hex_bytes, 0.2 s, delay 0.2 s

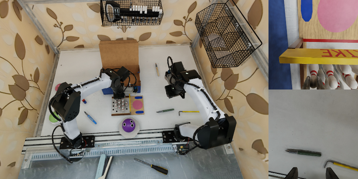R 212 745 374, -6 98 17, 95 0 30, 40. L -85 822 395, 17 99 1, 6 0 -100, 11. Camera 889, -1 88 48, 100 1 0

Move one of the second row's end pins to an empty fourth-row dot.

80080080080080080091382980E6B97F87F87FFF6C
